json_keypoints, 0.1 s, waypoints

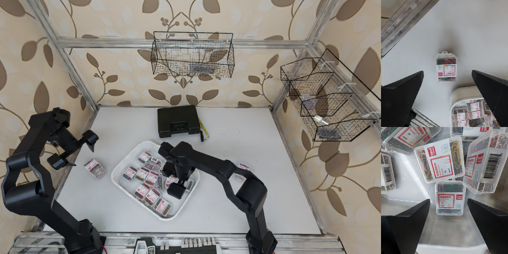R 238 -27 44, -2 -3 -100, 92 -40 -1, 63. L 314 417 128, 1 -2 -100, 80 -60 2, 79. Camera -57 -56 791, 64 1 -77, 1 -100 0
{"right": {"points": [241.3, -24.0, 163.9, 200.1, -10.5, 44.5, 276.6, -43.8, 43.5]}, "left": {"points": [313.1, 418.7, 248.4, 353.5, 386.7, 129.3, 274.4, 446.5, 127.7]}}

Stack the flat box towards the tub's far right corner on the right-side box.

{"right": {"points": [241.3, -24.2, 157.1, 199.7, -10.6, 37.7, 276.8, -44.1, 36.7]}, "left": {"points": [313.9, 419.2, 248.7, 353.5, 386.6, 129.4, 274.6, 446.4, 128.0]}}
